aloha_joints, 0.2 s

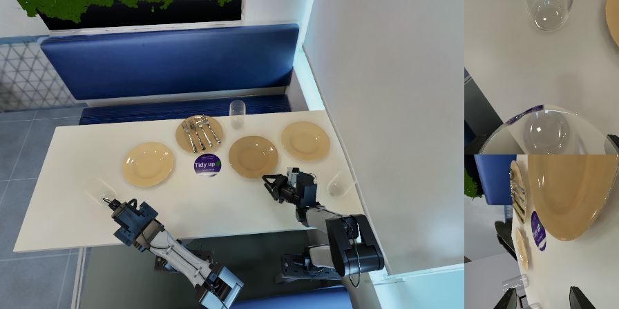R joints 11 80 16 35 -36 74, 296 -72 95, 58 71 -39, -27 -29 -92, 44. L joints 58 36 25 -39 0 1, 115 412 111, 35 54 -77, 84 -55 0, 92. Camera -117 46 1003, 51 2 -86, 4 -100 0
[1.004, 0.635, 0.436, -0.674, 0.005, 0.014, 1.00, 0.193, 1.398, 0.285, 0.614, -0.631, 1.285, 0.48]

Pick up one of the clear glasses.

[0.996, 0.662, 0.416, -0.634, 0.004, 0.005, 0.56, 0.193, 1.398, 0.285, 0.614, -0.631, 1.285, 0.48]
